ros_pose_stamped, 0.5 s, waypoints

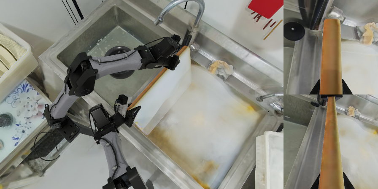R 291 66 159, 93 -12 -36, 1 -94 34, 25. L 590 73 174, 67 -26 -69, 1 -93 36, 25. Camera 165 -77 901, 24 21 -95, 66 -75 0
right_pose: {position: {x: 0.2908, y: 0.0662, z: 0.1591}, orientation: {x: 0.818, y: 0.101, z: 0.548, w: 0.143}}
right_gripper: {position: 0.0248}
left_pose: {position: {x: 0.5897, y: 0.0727, z: 0.1741}, orientation: {x: 0.917, y: 0.073, z: 0.354, w: 0.170}}
left_gripper: {position: 0.0248}

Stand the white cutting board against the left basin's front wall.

right_pose: {position: {x: 0.2945, y: 0.0670, z: 0.1810}, orientation: {x: 0.807, y: 0.080, z: 0.569, w: 0.134}}
right_gripper: {position: 0.0000}
left_pose: {position: {x: 0.6003, y: 0.0723, z: 0.2035}, orientation: {x: 0.898, y: 0.075, z: 0.393, w: 0.181}}
left_gripper: {position: 0.0000}
